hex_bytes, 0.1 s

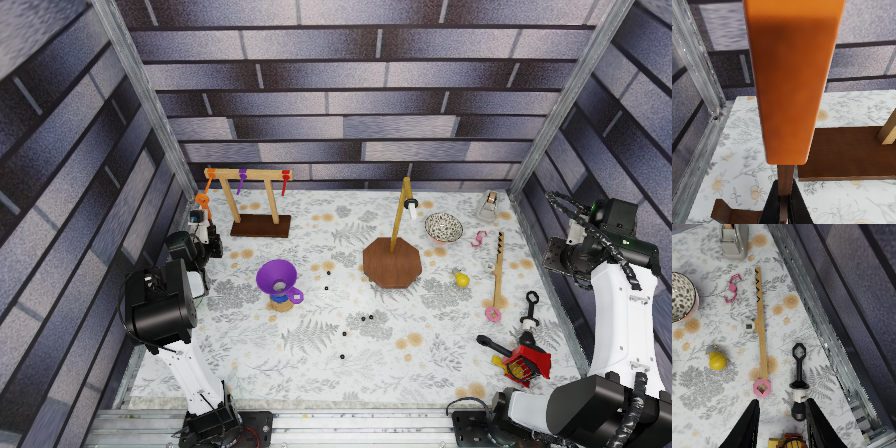R 494 642 411, 22 84 49, 91 0 -41, 35. L -366 786 615, 2 27 96, 100 6 -4, 6. Camera 893, 0 78 63, 100 0 0

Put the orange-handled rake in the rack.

8008008008008008009F88147F382280381080CFFF
